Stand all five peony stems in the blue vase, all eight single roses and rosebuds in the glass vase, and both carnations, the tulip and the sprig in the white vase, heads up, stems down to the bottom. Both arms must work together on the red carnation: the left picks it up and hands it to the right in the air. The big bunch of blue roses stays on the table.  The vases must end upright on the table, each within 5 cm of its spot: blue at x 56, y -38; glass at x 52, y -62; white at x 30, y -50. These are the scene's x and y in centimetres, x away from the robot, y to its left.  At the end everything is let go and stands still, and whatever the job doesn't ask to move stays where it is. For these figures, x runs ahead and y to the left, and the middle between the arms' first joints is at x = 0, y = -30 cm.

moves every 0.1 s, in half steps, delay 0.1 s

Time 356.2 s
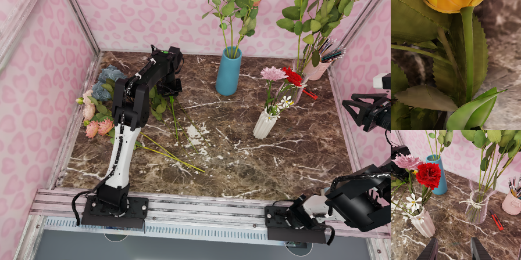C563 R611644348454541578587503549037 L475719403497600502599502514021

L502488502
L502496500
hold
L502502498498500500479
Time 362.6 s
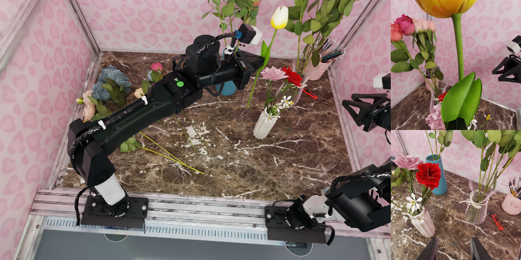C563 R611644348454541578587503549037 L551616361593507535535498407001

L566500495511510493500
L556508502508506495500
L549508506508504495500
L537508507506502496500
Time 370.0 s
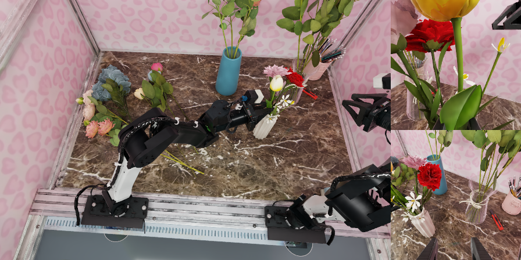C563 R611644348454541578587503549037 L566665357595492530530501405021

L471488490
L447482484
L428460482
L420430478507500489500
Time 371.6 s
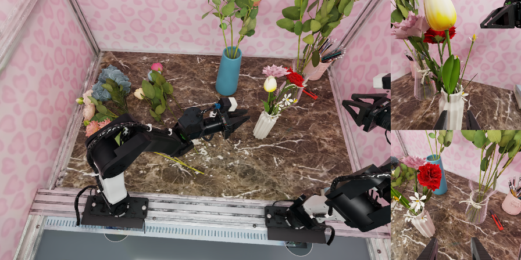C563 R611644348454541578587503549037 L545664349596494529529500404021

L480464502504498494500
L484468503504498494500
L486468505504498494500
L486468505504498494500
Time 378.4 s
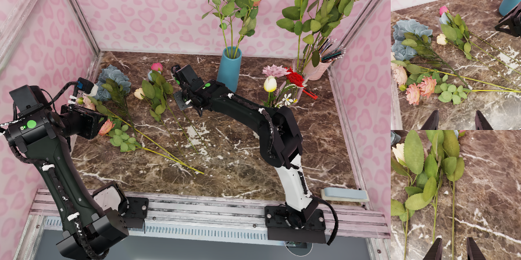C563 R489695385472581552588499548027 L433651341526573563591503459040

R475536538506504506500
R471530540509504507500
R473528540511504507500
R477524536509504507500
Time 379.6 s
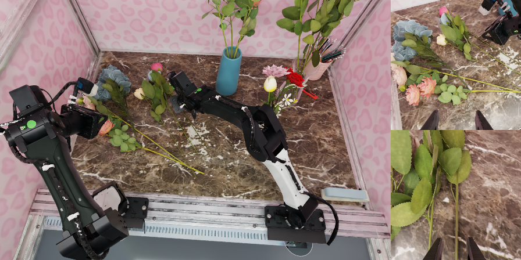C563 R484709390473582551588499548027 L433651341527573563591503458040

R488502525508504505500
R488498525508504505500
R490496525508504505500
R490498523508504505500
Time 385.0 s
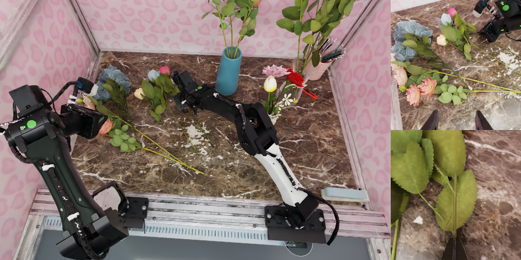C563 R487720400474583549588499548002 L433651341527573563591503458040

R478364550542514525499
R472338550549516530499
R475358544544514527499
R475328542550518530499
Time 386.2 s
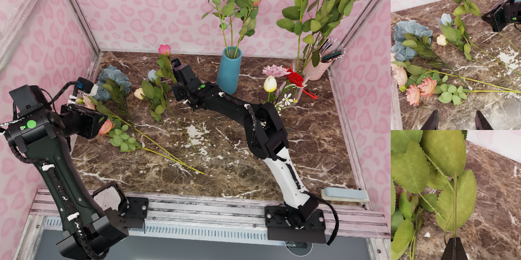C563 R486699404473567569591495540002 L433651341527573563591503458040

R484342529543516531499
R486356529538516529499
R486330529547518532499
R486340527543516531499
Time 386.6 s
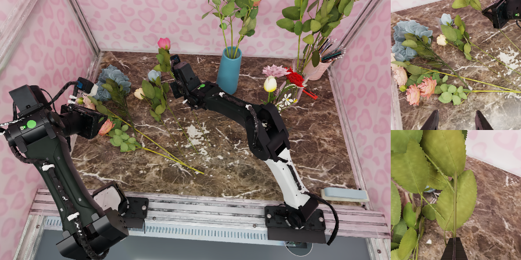C563 R485693405474562574593494537002 L433651341527573563591503458040

R488350525538514529499
R490352525538514529499
R492348527538514529499
R490350525538514529499
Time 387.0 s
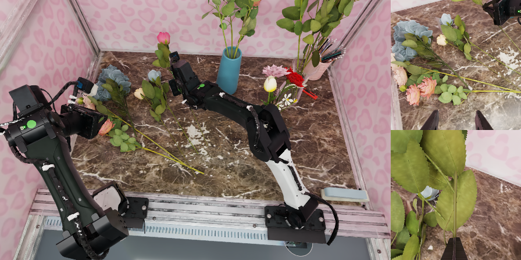C563 R485689406475558577593494535002 L433651341527573563591503458040

R490354523536512529499
R488356523536510529499
R490358523534510529499
R490360523534510529499
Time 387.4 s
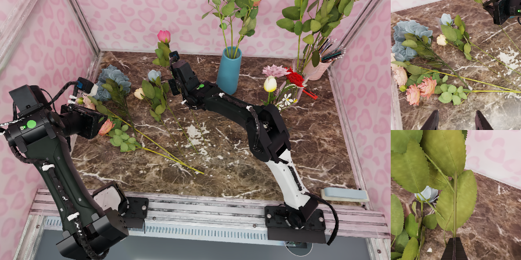C563 R485688406475557579594493534002 L433651341527573563591503458040

R490362521532508530499
R489370519530508528499
R489398517526506524499
R493440513517504517499
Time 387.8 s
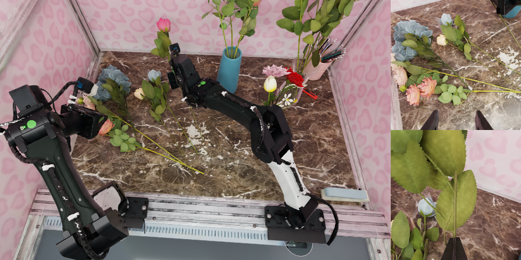C563 R484675408474547584595497531002 L433651341527573563591503458040

R495488508507502508499
R494518504
R496524502
R496524502
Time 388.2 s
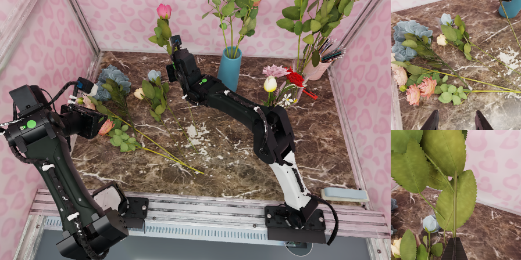C563 R483667409473540588596501529002 L433651341527573563591503458040

R496524502
R496524502
R496524502
R496524502
R496520500
R498512500
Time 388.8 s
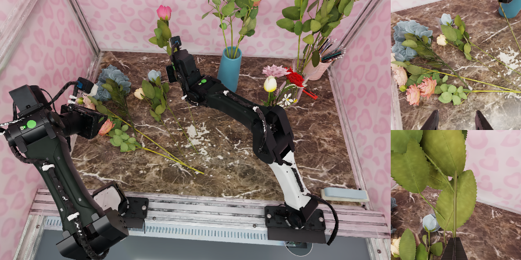C563 R483669410473541587596501529002 L433651341527573563591503458040

hold
hold
hold
R505474490508500501499
R512450479514504505499
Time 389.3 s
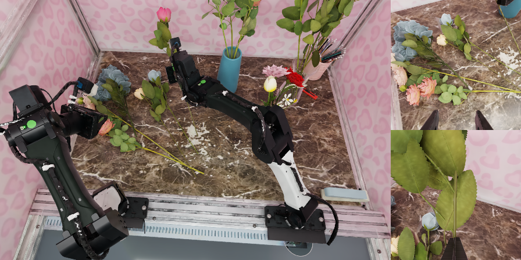C563 R483670410473541587596501529002 L433651341527573563591503458040

R525408462527508508499
R538358447539512511499
R535348459537510513499
R543320461545512517499
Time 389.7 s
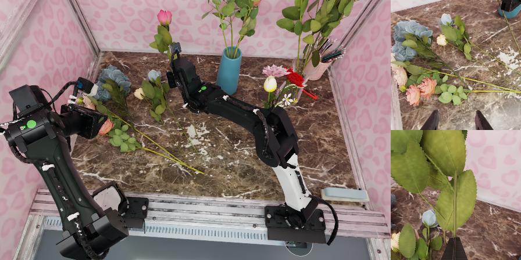C563 R484667404474536590596499528002 L433651341527573563591503458040

R555324460547516514499
R575338458547518510499
R585334459549518510499
R568370471537514509499
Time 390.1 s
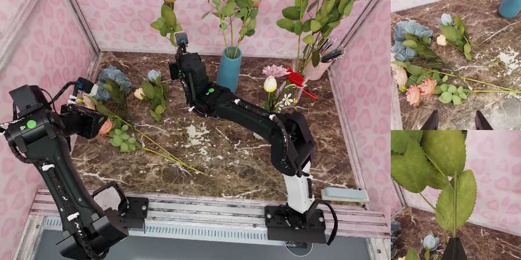C563 R489644400477515596597501523002 L433651341527573563591503458040

R583372478537516509499
R597376482537516509499
R621378489539516507499
R602398494531514506499
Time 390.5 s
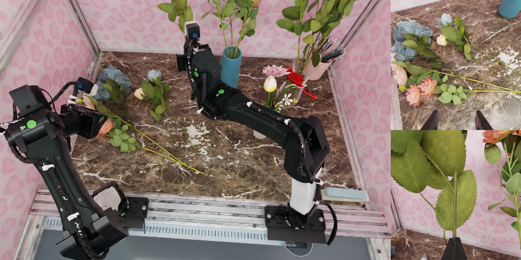C563 R498628397481498598598502519002 L433651341527573563591503458040

R608390494533512507499
R608394494533508507499
R620396495535508505499
R634390500537508505499
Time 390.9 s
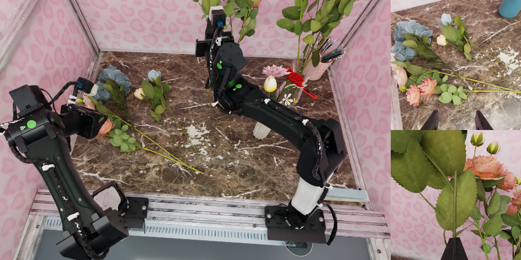C563 R514614400490483598599505511002 L433651341527573563591503458040

R638386497537508505499
R632390494536506503499
R626396490534504503499
R609412485530502502499
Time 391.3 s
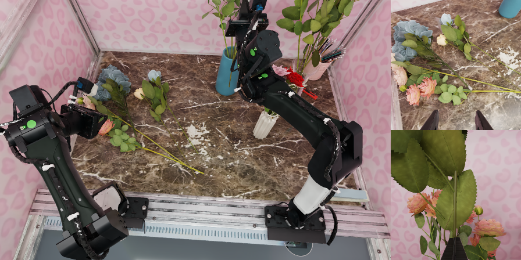C563 R539597404499465594600509504002 L433651341527573563591503458040

R595422483526500500499
R583426478524498502499
R560434473520496502499
R564436471518496503499
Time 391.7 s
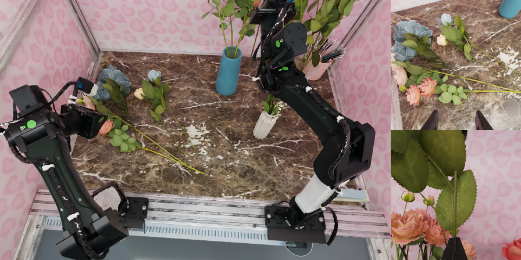C563 R552592406502458591600508502002 L433651341527573563591503458040

R572436468518496503499
R588434467518496503499
R574438466518498503499
R569448461514496503499
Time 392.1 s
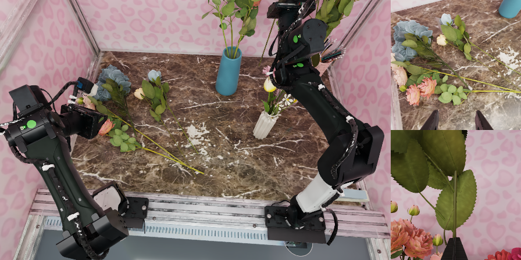C563 R567587407505452588600510500002 L433651341527573563591503458040

R569458461512494501499
R579466460510494501499
R569476464508496501499
R566492469504496500499
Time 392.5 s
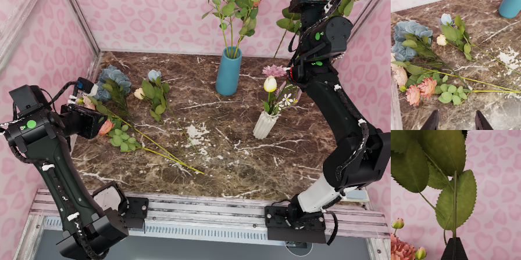C563 R580581404506447585599512500002 L433651341527573563591503458040

R564502475500494500499
R570508476498492498499
R583506483
R579504490500494500499
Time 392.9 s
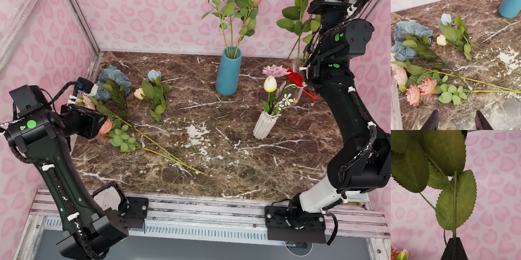C563 R590583403506447585599512500002 L433651341527573563591503458040

R554502494500492500499
R543506515500492498499
R543512535500492498499
R539528543498494498499
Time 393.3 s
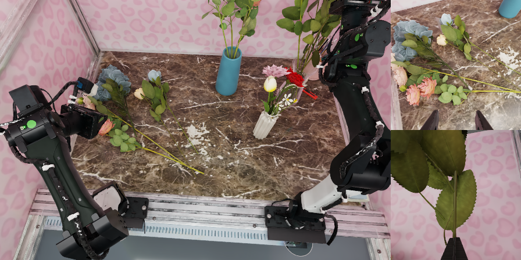C563 R601582403505446584599512501002 L433651341527573563591503458040

R537544537
R520554519
R508558503
R506574500498498502499
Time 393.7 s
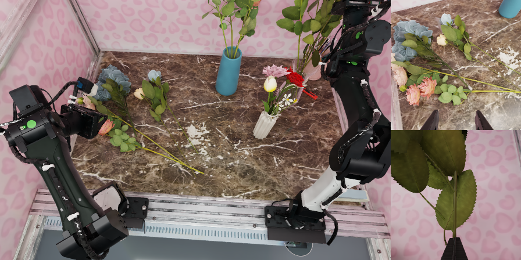C563 R606588409504447584599512503002 L433651341527573563591503458040

R510586503494498504499
R514592505494498506499
R516598505494500506499
R514574503494500504499
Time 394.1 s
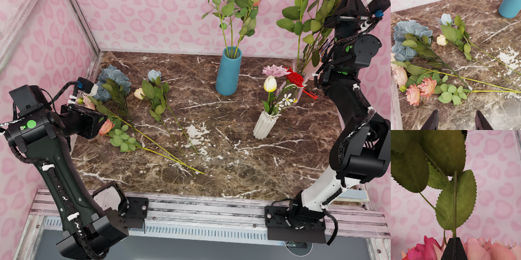C563 R606600410504448585599514504002 L433651341527573563591503458040

R512574501494500504499
R514576497496500506499
R512572497496500506499
R514588503492500507499
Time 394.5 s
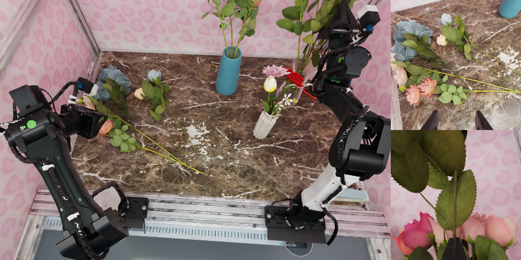C563 R607610410505449586599516504002 L433651341527573563591503458040

R514592503492500507499
R514580499494500506499
R514586501492500507499
R514582499494502506499
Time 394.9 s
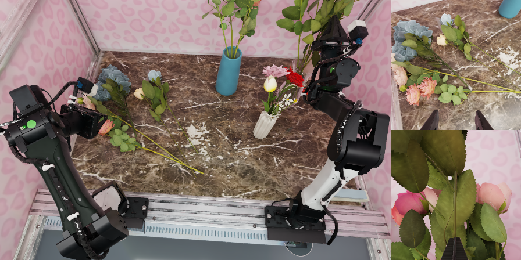C563 R608623411505452588598519505002 L433651341527573563591503458040

R514576495494502506499
R514572495494502506499
R516560495496502506499
R515550493496504504499
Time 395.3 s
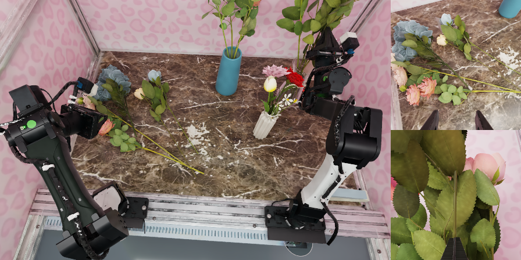C563 R608634412505454589597522505002 L433651341527573563591503458040

R515546493496504504499
R515542493494504504499
R516536495496504504499
R516536495494504504499
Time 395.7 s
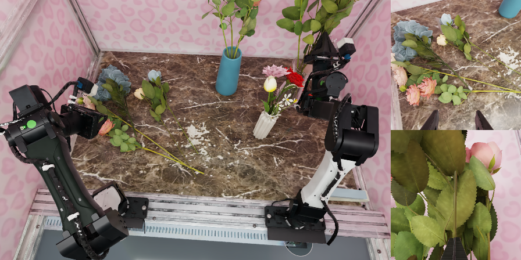C563 R608638412506454589597523506002 L433651341527573563591503458040

R516538497494504504499
R516540497492504505499
R516542497492504505499
R516538497492504505499
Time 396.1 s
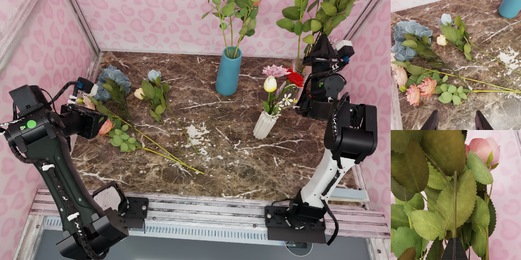C563 R608640412506454588597523506002 L433651341527573563591503458040

R516534497492504505499
R516530497492504503499
R516530497492504503499
R514530497492504503499
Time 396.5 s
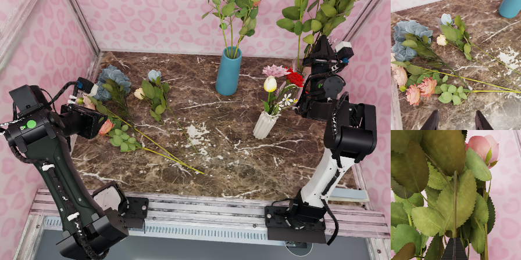C563 R608641412506453588597523506002 L433651341527573563591503458040

R514530497490506503499
R512524499492504503499
R510514499494504502499
R506506502
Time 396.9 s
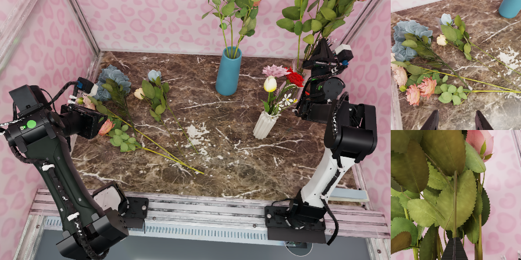C563 R610643411507456589597525505002 L433651341527573563591503458040

R504506502
R502504502
hold
hold
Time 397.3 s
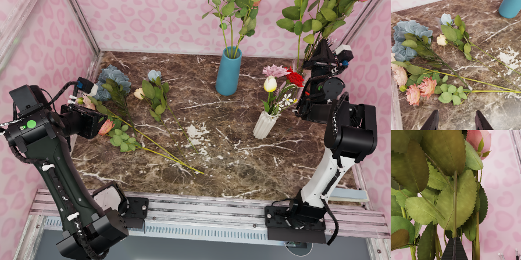C563 R610644411508457590597525503002 L433651341527573563591503458040

hold
hold
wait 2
R498498500500500498532
R498496500502500498532
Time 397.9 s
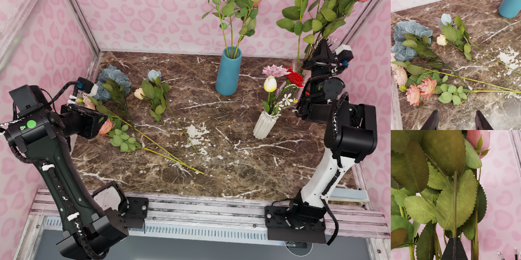C563 R610645411509457590597526503007 L433651341527573563591503458040

R498496498502500498521
R498494498
R498494498
R498494498
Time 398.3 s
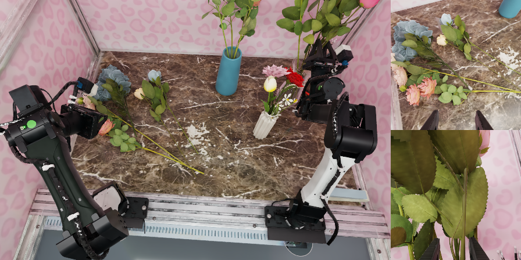C563 R610645411509458590597526503032 L433651341527573563591503458040

R499490482502500498500
R500488468500498500500
R499480442498498500500
R498458422500498498500
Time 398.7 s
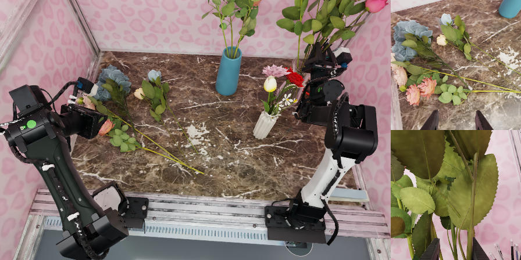C563 R611649408510462592596526500032 L433651341527573563591503458040

R495446416502498498500
R492450426502496498500
R492468444498494498500
R493484458494494500500
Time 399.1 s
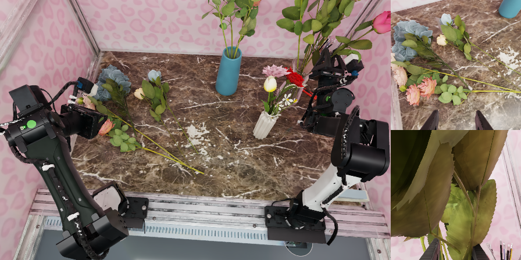C563 R612641395511460591597525499032 L433651341527573563591503458040

R493492466494494500500
R492492471494494500500
R492492475496494500500
R492490479498494502500
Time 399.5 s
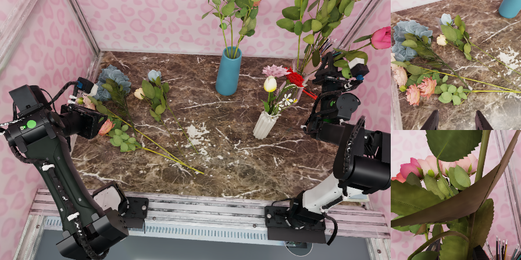C563 R612640390511463592597525499032 L433651341527573563591503458040

R493490487
R493492487
R495490482498494502500
R494488478
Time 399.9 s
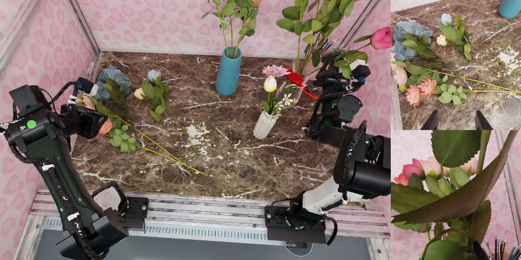C563 R612640389510464593597525499032 L433651341527573563591503458040

R494486480
R493488489
R494496494
R494496496
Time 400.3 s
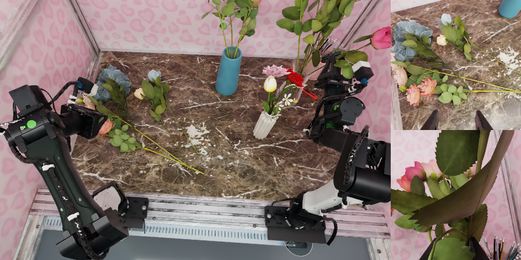C563 R612639387510464593597524499032 L433651341527573563591503458040

R494494496
R494494496
R494494496
R496494496
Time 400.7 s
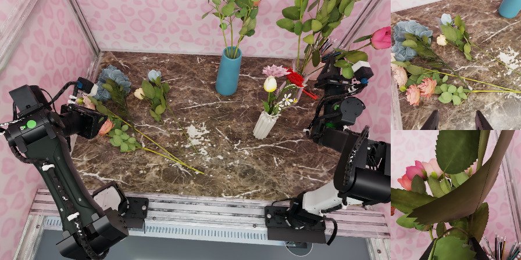C563 R611639386509465593597525500032 L433651341527573563591503458040

hold
hold
hold
hold
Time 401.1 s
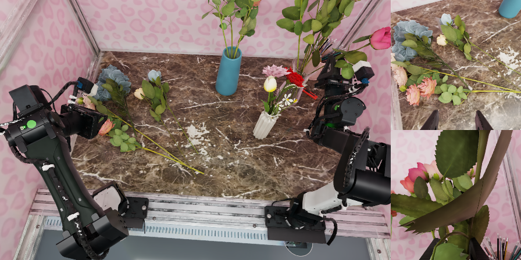C563 R611638386508464593597526501032 L433651341527573563591503458040

hold
R506502502
R512502501
R514502505
R515500511
R513500515
R511498517
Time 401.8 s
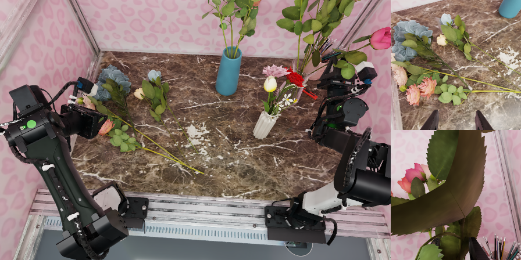C563 R613639386509465593597526501032 L433651341527573563591503458040

R512498521
R508498519
R507498515
R505500514
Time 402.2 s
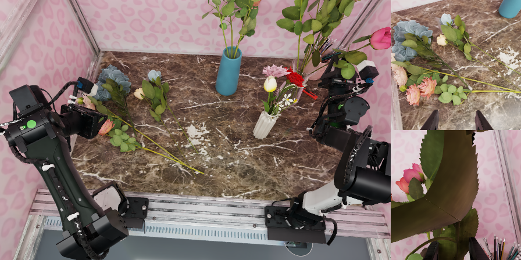C563 R614638387508465593597526501032 L433651341527573563591503458040

R505498514
R505498514
R505498514
R505500512
R502502506
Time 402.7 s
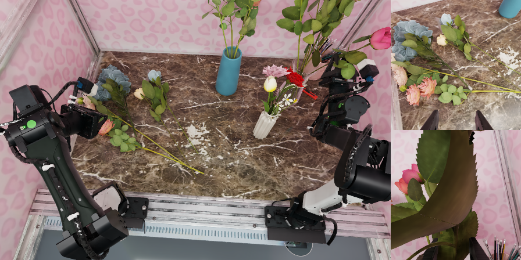C563 R615638388508464593597526501032 L433651341527573563591503458040

hold
hold
hold
R500500500500502500468
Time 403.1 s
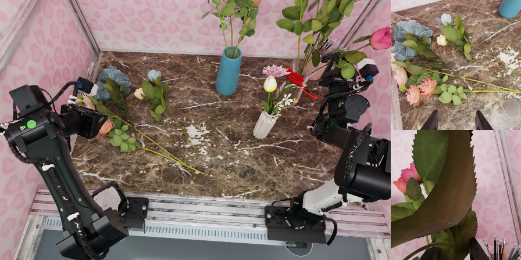C563 R615638388508464593597526501032 L433651341527573563591503458040

R500500500500502500468
R500500500500500500488
hold
hold
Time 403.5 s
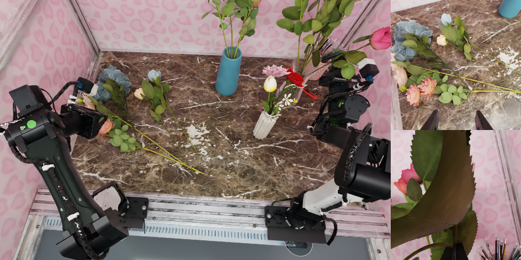C563 R615638388508464593596526502002 L433651341527573563591503458040

hold
R505498508496500498499
R507496515492498501499
R512494529484494501499
R519492537480492504499
R521492542476490504499
